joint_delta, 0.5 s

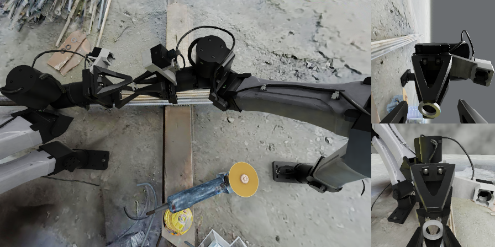R joints 57 119 75 42 -45 -1, 208 134 216, -20 98 -2, 98 20 -2, 24. L joints -27 63 18 47 51 -92, 207 152 219, 21 -98 0, 2 0 100, 61. Camera 61 0 564, 17 3 -99, 6 -100 -3

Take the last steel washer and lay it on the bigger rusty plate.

R500500501499500499493 L497503500504503499456
